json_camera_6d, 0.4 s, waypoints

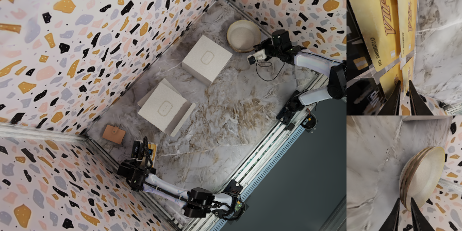R 457 -368 1176, -37 -36 85, -47 -72 -51, 22. L -134 285 1074, -1 17 99, 98 18 -3, 16. Camera 1164, 0 -16 -99
{"right": {"position": [0.457, -0.368, 1.176], "rotation": [-0.801, 0.591, -0.099, -0.469, -0.721, -0.510], "gripper": 0.022}, "left": {"position": [-0.134, 0.285, 1.074], "rotation": [0.184, -0.969, 0.167, 0.983, 0.182, -0.026], "gripper": 0.016}}

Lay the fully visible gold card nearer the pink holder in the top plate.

{"right": {"position": [0.457, -0.368, 1.178], "rotation": [-0.802, 0.589, -0.101, -0.466, -0.723, -0.510], "gripper": 0.022}, "left": {"position": [-0.133, 0.286, 1.076], "rotation": [0.182, -0.969, 0.167, 0.983, 0.180, -0.027], "gripper": 0.016}}
